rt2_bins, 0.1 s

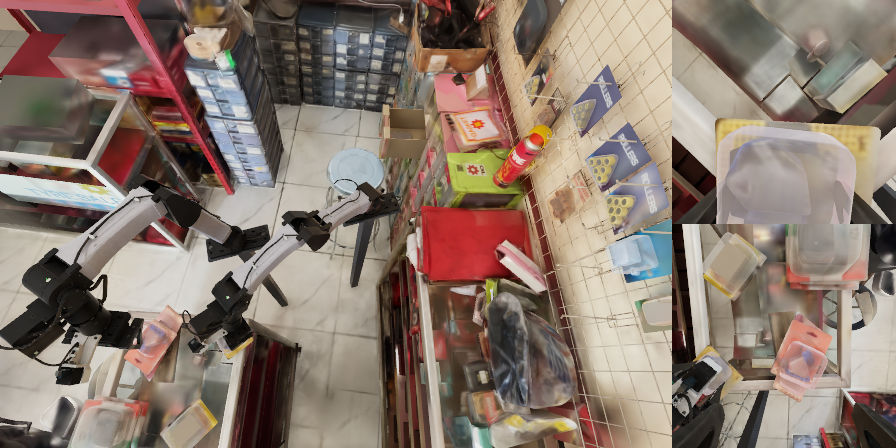R 274 -481 535, 31 -12 -94, -36 -93 0, 92. L 287 -292 310, 19 -29 -94, -91 -42 -6, 71. Camera 466 -26 1313, -39 11 -91, 28 96 0

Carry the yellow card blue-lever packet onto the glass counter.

0 128 128 128 128 128 128 0 128 128 128 128 128 128 72
